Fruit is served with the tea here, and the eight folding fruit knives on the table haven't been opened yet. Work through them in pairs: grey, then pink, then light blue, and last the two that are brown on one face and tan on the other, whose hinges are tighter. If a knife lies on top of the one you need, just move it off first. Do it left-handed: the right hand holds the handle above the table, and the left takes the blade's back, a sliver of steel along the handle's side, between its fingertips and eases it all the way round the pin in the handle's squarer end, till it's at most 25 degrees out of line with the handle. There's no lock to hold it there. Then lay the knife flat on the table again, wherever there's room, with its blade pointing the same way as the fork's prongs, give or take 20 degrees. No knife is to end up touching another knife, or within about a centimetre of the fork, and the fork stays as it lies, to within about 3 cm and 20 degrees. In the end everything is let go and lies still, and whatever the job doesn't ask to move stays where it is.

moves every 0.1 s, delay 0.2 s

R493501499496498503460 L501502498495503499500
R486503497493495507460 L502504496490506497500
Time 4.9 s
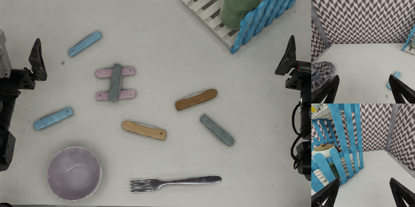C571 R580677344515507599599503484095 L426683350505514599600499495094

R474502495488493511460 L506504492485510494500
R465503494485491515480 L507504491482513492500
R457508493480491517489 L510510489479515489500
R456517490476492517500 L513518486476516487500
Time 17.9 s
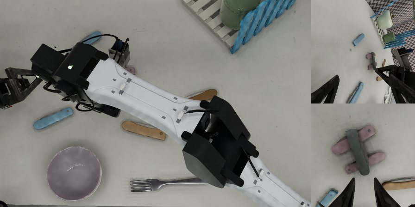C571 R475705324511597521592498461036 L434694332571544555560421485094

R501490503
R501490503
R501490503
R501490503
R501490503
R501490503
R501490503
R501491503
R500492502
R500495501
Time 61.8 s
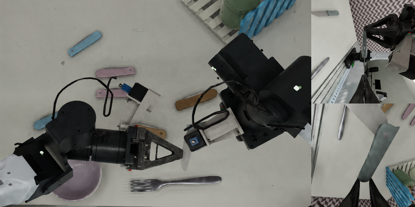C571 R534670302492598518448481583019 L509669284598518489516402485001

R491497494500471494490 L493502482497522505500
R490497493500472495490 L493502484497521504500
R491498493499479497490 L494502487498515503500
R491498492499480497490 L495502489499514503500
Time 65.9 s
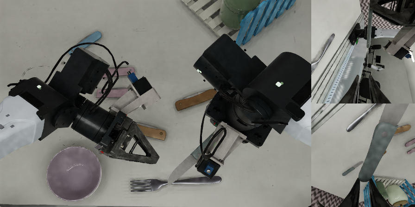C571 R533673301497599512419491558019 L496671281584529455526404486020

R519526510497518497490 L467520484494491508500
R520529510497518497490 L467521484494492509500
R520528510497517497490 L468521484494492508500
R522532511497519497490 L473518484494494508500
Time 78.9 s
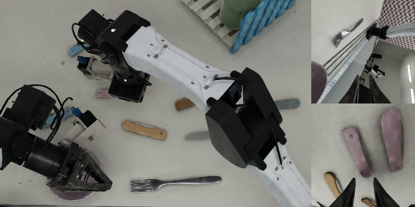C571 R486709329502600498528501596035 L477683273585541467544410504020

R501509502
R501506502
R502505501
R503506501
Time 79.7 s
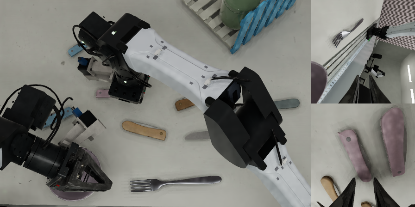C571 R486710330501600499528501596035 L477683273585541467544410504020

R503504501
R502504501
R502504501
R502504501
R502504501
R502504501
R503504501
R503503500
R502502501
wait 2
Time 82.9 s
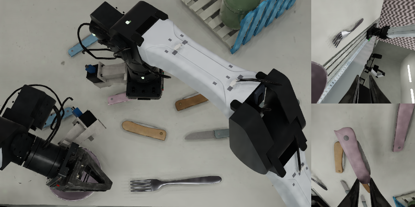C571 R497695326504600497498503600020 L477683273585541467544410504020

R535466497504471504490
R535467497504471504490 L510497511503498497500
R534467497505472504490 L520495522505496494500
R524472499505478504490 L520495523505496494500
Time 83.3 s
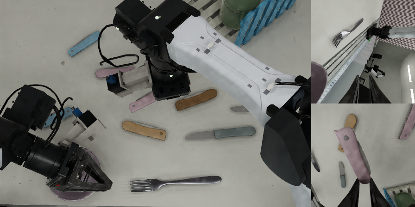C571 R508689323504600498473503596020 L477683273585541467544410504020

R521475499504480503490 L524493527504496492500
R520478499504481502490 L527493531503496491500
R523479497503481502490 L531491535504496490500
R520479497503485502490 L525490528504497491500
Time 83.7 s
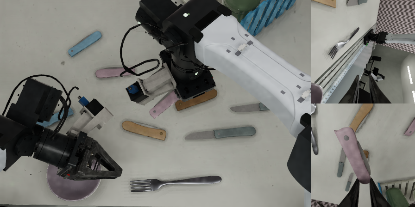C571 R514685322503600500455501589020 L483682280588537472540408502020

R519478498504485502490 L527487531505498490500
R519479497503484502490 L529484534506499489500
R523479495503482501490 L534484538506500488500
R519480496503486501490 L526485528506500489500
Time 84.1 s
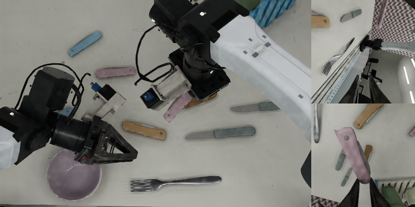C571 R519682321503600501443501582020 L491682289591532475534406503020

R519480495503485501490 L527484527506500488500
R519481494502484501490 L529484528506501488500
R522481494502483500490 L535484533506502487500
R519482495502487501490 L527485526506501489500
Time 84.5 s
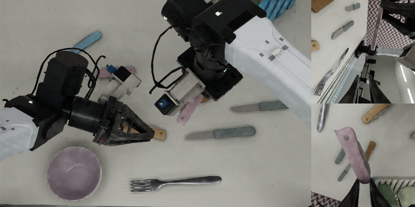C571 R523680321502600503432499573020 L499680298594525476526404502020

R516483494502488501490 L528483524506502488500
R513485493501490500490 L528482521506503488500
R512486494501490500490 L530484522505504488500
R512486494501492500490 L526486518505503489500
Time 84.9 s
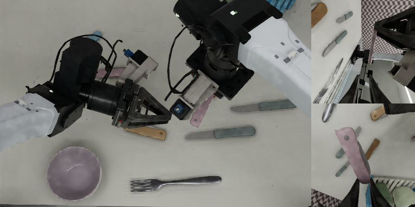C571 R526678320502600504424499565020 L507678306595517475518402501020

R512486495501494501490 L519487513505502491500
R511487494501496501490 L517487509505502492500
R509487494501497501490 L515488507505502493500
R508488494 L514491506504502493500
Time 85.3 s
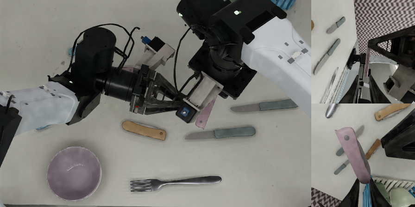C571 R528677320502600504421499561020 L514677311596511473511401499020

R507488495 L513494505504502494500
R507488495 L512495504503502495500
R507488495 L512493503504502495500
R507488495 L511493503504501495500
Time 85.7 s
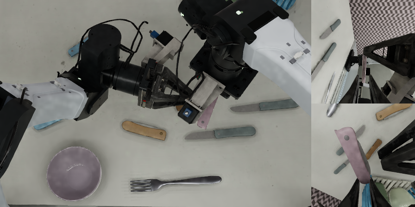C571 R528677320502600504420499560020 L517676313596507471507400499020

R507488495 L509494503504501495500
R507490495 L507497501503500496500
R505493496 L505497501503500497500
R502498497 L504497500503500497500
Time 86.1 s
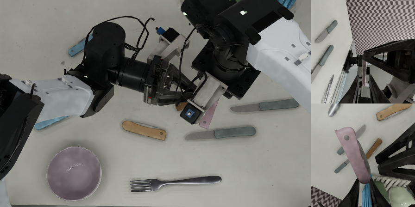C571 R529675319501600505420497559020 L520675315595505470505400498020

R500502498 L503497500503500498500
R500502499 L503498500503500498500
R500502499 L503498500503500498500
L503498500503500498500
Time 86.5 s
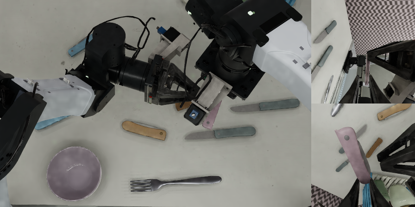C571 R530674319501600506420497559020 L520674314595504470504400498020

L503498500503500498500
L503498500503499498500
L503499500503499498500
L503499500
L503500500
L503501500
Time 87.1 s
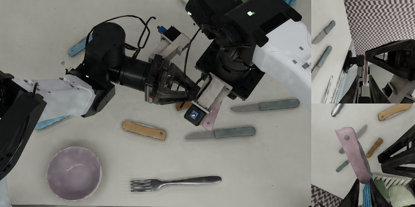C571 R530674319501600505419498559020 L520674314595504469503400497020

L503501501
L502501501
L502501501
L502501501
L502501501
L502501501
L504500497501500499500
L506499495
L507499493501501499500
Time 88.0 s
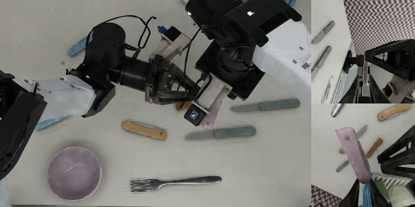C571 R530674319501600505419498559020 L520674314595504469502400496020

L507499493501501500500
L506499493501501500500
L505499495
L505498496
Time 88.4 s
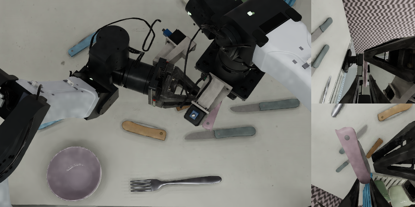C571 R530674319501600505419498559020 L522674311594503467502400496020

L504498497501500500500
L503498499
L502498500
L502497501
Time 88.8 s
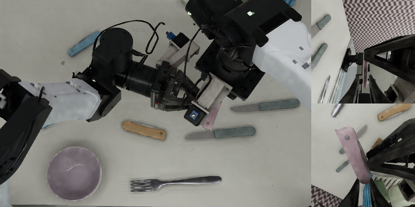C571 R530674319501600505419498559020 L523674310594503465502400497020

L502497501
L502497501
L502497501
L502498501
L501498501
L501498501
L501498501
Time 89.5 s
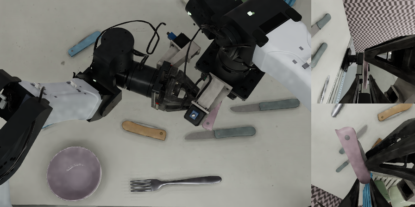C571 R530674319501600505419498559020 L523674310594504465503400497020

L501498501
L501498501
L501498501
L500498501
L500498501
L500498500
L500498500
L499498500501500499480
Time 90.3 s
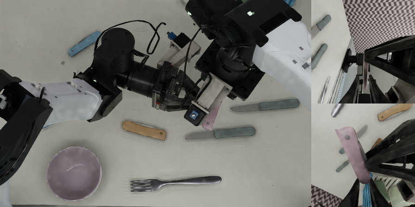C571 R530674319501600505419498559020 L523674310594504466503400496020

L499498500501500499480
L499499500500500500493
R499499501
R499499501
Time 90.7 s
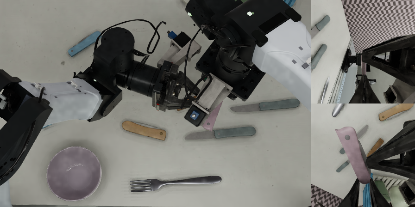C571 R530674318501600505419498559020 L523673310594503466502400495001

R499499501
R499499501
R499499501
hold
R499499501
R501499502500503500490 L499500501500498500500
R503499502501505500490 L499500503500496500500
R508499503501510501490 L499500505500492499500
R512499504501515501490 L499500506499488499500
R518500504501521501490 L499500509499483499500
R524499505501528501490 L500499512500479498500
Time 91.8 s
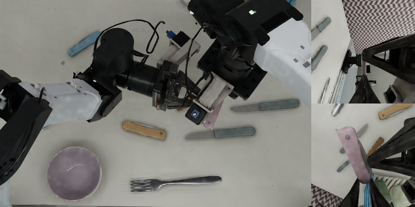C571 R531675319501600504422498563020 L523674311596503471503400497001

R527497504502531501490 L501498514501477498500
R525496501502530500490 L502497512501478497500
R524495499502530500490 L502496510501478497500
R523495498502530500490 L502497510501478497500
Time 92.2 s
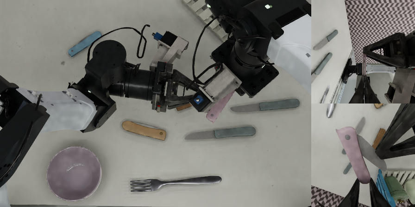C571 R538676321501600503440498580020 L523674315600504491504400498001

R521496497502531501490 L502497510501477497500
R520496497502531501490 L502497510501477497500
R518496497502531501490 L501497510501477498500
R516497497502531501490 L500498510502477498500
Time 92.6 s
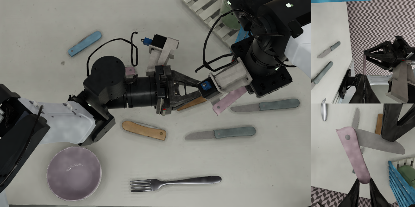C571 R545675321502600503464498593020 L524674319599503514503400499001

R514497495502531501490 L500498509502477498500
R513497494502531501490 L501498508502477498500
R511497494502531502490 L501498508502477498500
R510497495502531502490 L500498508502477498500
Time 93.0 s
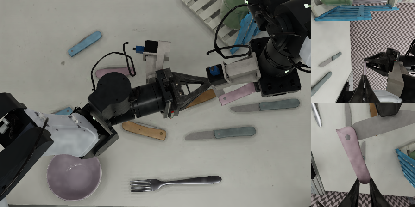C571 R551675320503600503492497600020 L525674322593502536502400500001

R508498494502531502490 L500499507502477498500
R506499494502531502490 L501499506502477498500
R505499494502531502490 L502500506502477498500
R505499495502531502490 L503500507502478498500
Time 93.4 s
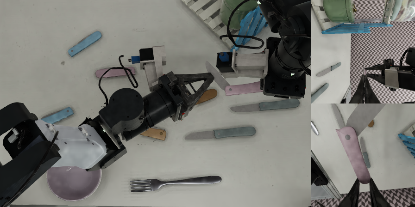C571 R554675319504600503523496597020 L526674325580502560502400501001

R504499495502531502490 L505500508502478498500
R503499495502531502490 L506500507501478498500
R501500496501528502490 L506500506501481498500
R501500496501525502490 L506501504501484499500
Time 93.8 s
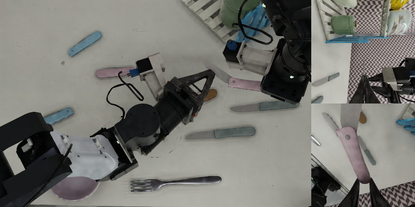C571 R556675318504600503546495589020 L527674327567501575501400500001

R500500497501517502490 L505502502501490499500
R500500497501511501490 L504502500501495499500
R499500497501506501490 L504502498
R500500498501504500490 L504502498
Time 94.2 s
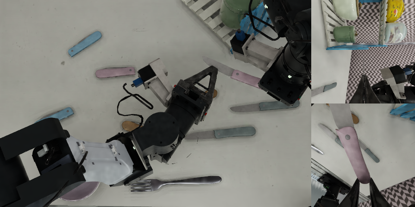C571 R556675317503600503561496579020 L527674329555500583501400500001

R501500498501503500490 L504502498
R501499498501503500490 L505502497
L505502497
L505502497
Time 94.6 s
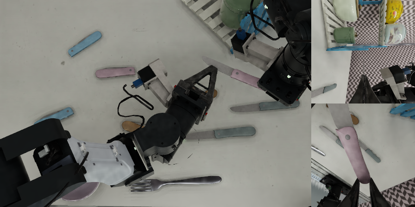C571 R556675317502600503562496578020 L527674329555500584501400500001

L505502497
L505502497
L504502498
L504502498
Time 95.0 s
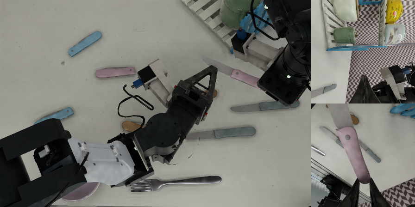C571 R556675317502600502564497577020 L527674329554500584501400500001

L503501499
L502501499
L502502499
L502503499
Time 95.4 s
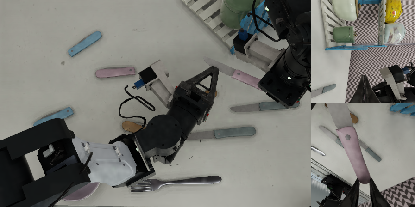C571 R556675316503600503565496576020 L528674328555499584500400499001

L502503499
L501503499
L501503499
L501503499
L501503499
L501503499
L501503499499501500520
L501503499499501500520
L501503499499501500514
L500502501
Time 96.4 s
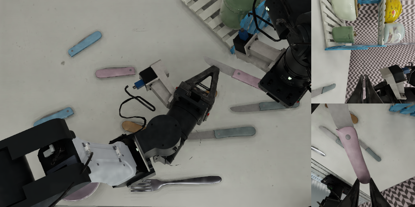C571 R556675317503600504565495576020 L528674328555499583500400498019

L499502501
L499502501
L499502502
L499502502
L495502497
L492502492
L486502484
L481501478
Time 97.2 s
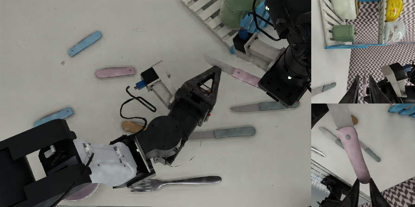C571 R556675317503600504565495576020 L529674327556499583500400499020

L481495485501498504517
L483487495504496507517
R506507495500495500490 L483486504506496514509
R511513490499489499490 L481494507506496522500
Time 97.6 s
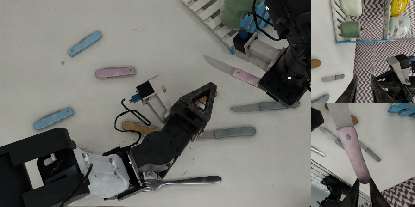C571 R556675317503600504565495576020 L526677320559502581505400499036

R518520483499483499490 L480502507506496526500
R523523482500480500490 L480506507505497528500
R520520486501482500490 L480509508504497525500
R519521487501481501490 L479509509503497524500
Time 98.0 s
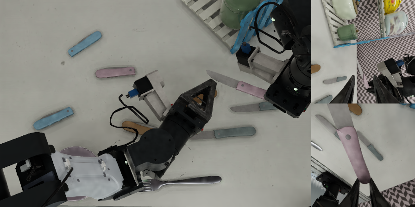C571 R561680311504600501556497583020 L525675320558507581522403492036

R519523488502480501490 L479508508503498523500
R520526485501480501490 L480507507503499522500
R519528485501479501490 L480506507503500522500
R518530488501478502490 L480506507503500523500
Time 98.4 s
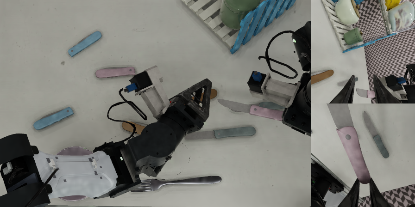C571 R569688304504600500543498590020 L521677322555515582542410489036

R517532488501479502490 L480506507502500523500
R514533491501480502490 L478505507502501525500
R510532494502480502490 L477505509503502527500
R505530500503485502490 L476503510503503529500
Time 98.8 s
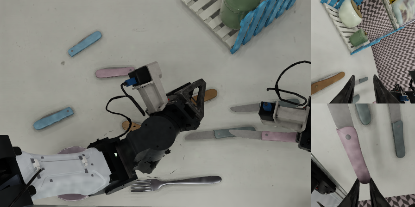C571 R576698297503600499527500596020 L518680323553524581559420485036

R501529504503489502490 L477502510503504529500
R498523507503493502490 L477502510502505530500
R498519507502496502490 L476502509502506530500
R498514505 L476503509501506529500
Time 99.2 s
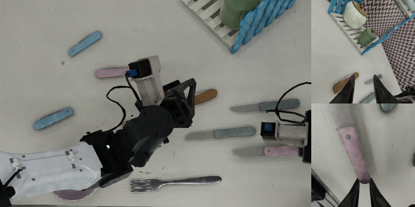C571 R577707296503600501515498599020 L512682325548537579579442479036

R498510503 L477503507501506526500
R498508501 L479501506500505522500
R498507499 L480500506500505519500
R498507497 L482497506500504516500
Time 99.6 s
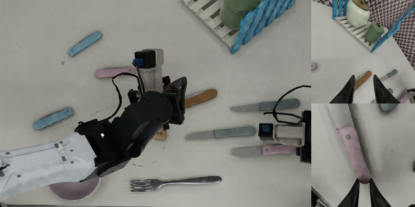C571 R577708298503600504514496599020 L508685327544547576588460474036

R498506496497500502490 L482495506501504514500
R498506496497500502490 L483494506501503513500
R498506496497500502490 L485492506501503511500
R498506496497500501490 L488490506501501507500
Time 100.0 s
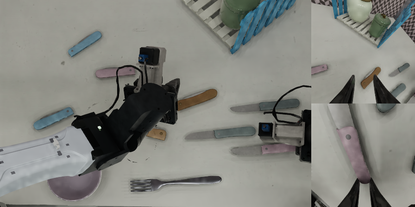C571 R577709298503600504514495599020 L505687327540554574591474469036

R498506496497500501490 L490489505501500503500
R498506496497500501490 L491488504
R498506496497500501490 L492487505
R498506496497500501490 L492486505502498500500
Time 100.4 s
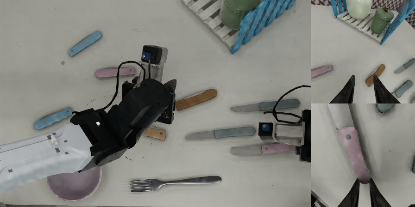C571 R577709298502600505514495599020 L504688328539557572592479467036

R499505496497500501490 L492486506502497499500
R499502498 L492486506502497499500
L492485506503497499500
L492485506503497499500
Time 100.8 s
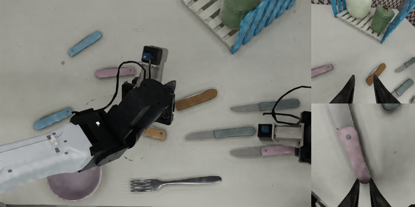C571 R577710297502600502514498599020 L504688327539558571592480466036

L492485506503497499500
L493485506503497499500
L492485506503497499500
L493487506502497499500
L493490506502497499500
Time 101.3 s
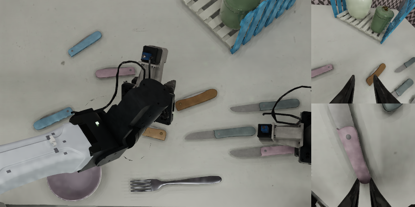C571 R577710297502600502514498599020 L504687327540557572592479466036

L493491506502497500500
L494491506502497499500
L494491505502497499500
L494492505502497499500
L494491505502497499500
L494491505502497499500
L494491505502497499500
L494491505502497499500
L494491505502497499500
L494492505
L495495504
